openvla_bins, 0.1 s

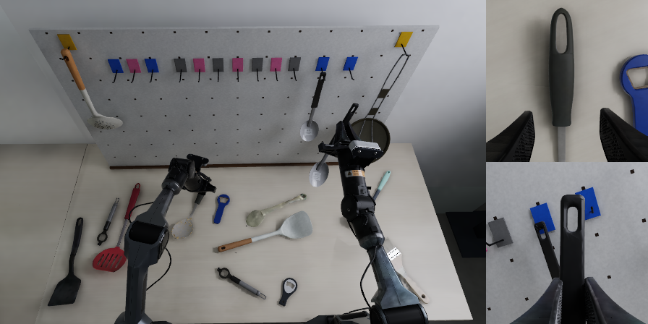R 272 -94 908, -4 -92 39, 94 10 32, 17. L -166 101 1246, 10 38 92, 94 26 -21, 48. Camera 1181, 1 -54 -84

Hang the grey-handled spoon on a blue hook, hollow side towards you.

133 119 134 134 140 126 0 128 128 129 127 128 129 123
